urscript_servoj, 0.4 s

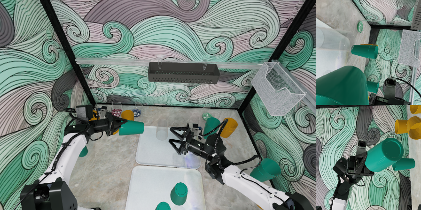R joints 30 82 43 38 -33 91, 321 -12 269, 46 89 -1, -1 -1 -100, 92. L joints 9 86 72 -28 60 -50, 388 217 271, 49 -81 -33, 15 -29 94, 7. Camera -46 39 852, 69 3 -72, 5 -100 1
servoj([0.5235, 1.4253, 0.7520, 0.6560, -0.5725, 1.5831]) # right
rq_move(3) # right
servoj([0.1547, 1.5025, 1.2520, -0.4901, 1.0524, -0.8703]) # left
rq_move(236) # left

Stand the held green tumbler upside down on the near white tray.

rq_move(0) # right
servoj([0.0442, 1.4503, 1.1055, 0.0141, 1.1922, -1.2491]) # left
rq_move(255) # left
